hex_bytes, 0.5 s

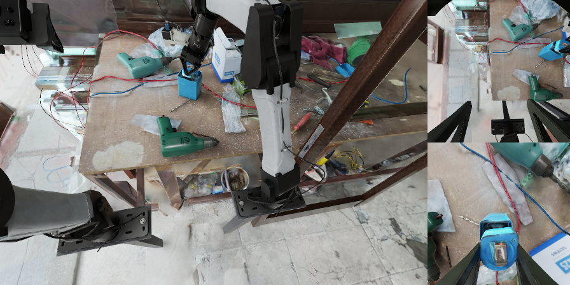R -43 411 553, -27 96 8, 30 1 95, 52. L -317 221 321, -10 88 47, 98 1 19, 92. Camera 525, 8 85 52, 100 -9 0

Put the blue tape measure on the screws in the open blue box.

7F380285B7FE80A80EE21800800800800800800000
